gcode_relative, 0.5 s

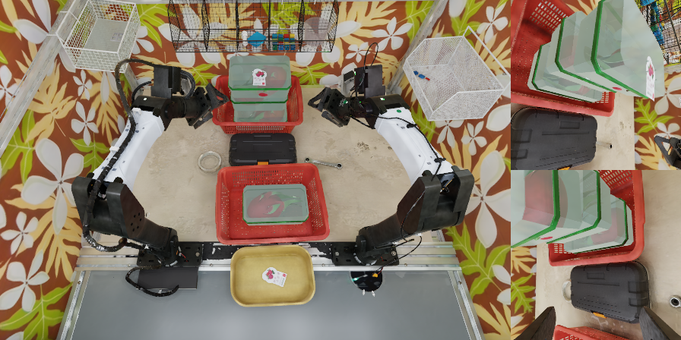R 390 -162 252, 55 55 -63, -5 -73 -68, 68. L 380 149 273, 53 -61 -59, 7 -66 75, 83. Camera -185 27 887, 49 1 -87, 0 -100 -1

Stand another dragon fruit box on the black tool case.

T1 G91 G1 X48.9 Y1.5 Z12.7 A5.6 B-2.4 C-2.8 S68.0
T2 G91 G1 X52.3 Y14.1 Z14.0 A-3.9 B-2.5 C2.5 S77.8
